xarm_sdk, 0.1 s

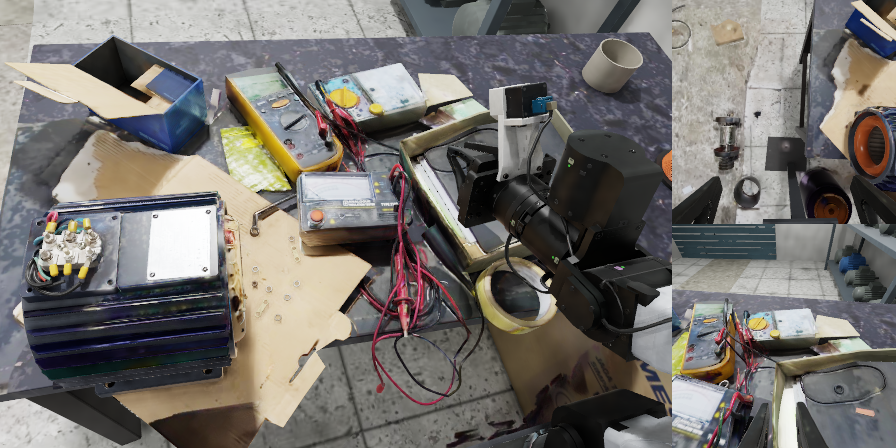R 335 -285 141, 93 8 -37, 9 -100 -1, 20. L 278 342 303, 47 -1 -89, -1 -100 0, 95. Camera 37 7 555, 47 -24 -85, -26 -96 13
right.set_servo_cartesian([334.5, -285.3, 140.9, -177.8, -68.6, 2.8])
right.set_gripper_position(184)
left.set_servo_cartesian([278.1, 342.0, 303.4, 179.8, -27.7, -0.4])
left.set_gripper_position(850)

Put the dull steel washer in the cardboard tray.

right.set_servo_cartesian([304.3, -204.7, 145.4, -182.0, -75.5, 20.5])
right.set_gripper_position(188)
left.set_servo_cartesian([278.1, 341.9, 303.5, 179.8, -27.7, -0.4])
